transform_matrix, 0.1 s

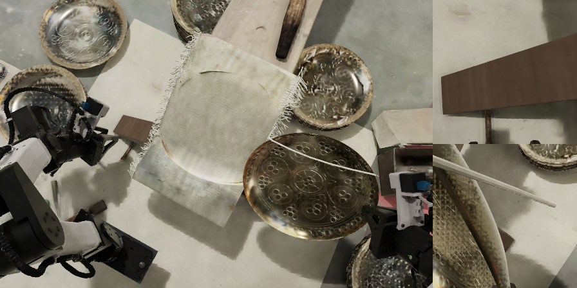R 313 -236 356, 34 52 -78, 57 -78 -26, 5. L 223 339 170, 60 -26 -75, -14 -96 23, 34. Camera 155 2 1039, 20 10 -98, 47 -88 0
right matrix: 0.744 0.574 0.342 0.313 0.359 -0.775 0.519 -0.236 0.563 -0.263 -0.783 0.356; gripper: 0.005
left matrix: 0.786 -0.137 0.603 0.223 0.033 -0.964 -0.263 0.339 0.617 0.227 -0.754 0.170; gripper: 0.034

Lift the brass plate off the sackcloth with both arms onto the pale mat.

right matrix: 0.820 0.532 0.211 0.275 0.326 -0.737 0.592 -0.246 0.470 -0.417 -0.778 0.322; gripper: 0.000
left matrix: 0.789 -0.106 0.606 0.211 0.049 -0.971 -0.234 0.341 0.613 0.214 -0.761 0.126; gripper: 0.035
